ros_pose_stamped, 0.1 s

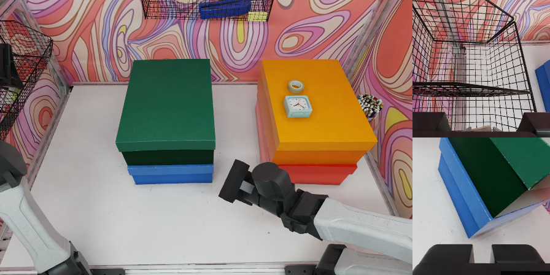R 237 -88 101, 64 59 -50, 77 -44 46, 0. L 420 494 295, 65 -5 -76, -5 -100 2, 29. Camera -110 3 768, 60 -1 -80, -2 -100 1
right_pose: {position: {x: 0.2367, y: -0.0885, z: 0.1010}, orientation: {x: -0.689, y: -0.525, z: -0.498, w: 0.048}}
right_gripper: {position: 0.0000}
left_pose: {position: {x: 0.4199, y: 0.4942, z: 0.2952}, orientation: {x: 0.937, y: -0.021, z: 0.349, w: 0.017}}
left_gripper: {position: 0.0292}

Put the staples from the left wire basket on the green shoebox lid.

right_pose: {position: {x: 0.2367, y: -0.0885, z: 0.1010}, orientation: {x: -0.690, y: -0.525, z: -0.497, w: 0.047}}
left_pose: {position: {x: 0.4196, y: 0.4931, z: 0.3056}, orientation: {x: 0.932, y: -0.026, z: 0.361, w: 0.014}}
left_gripper: {position: 0.0245}
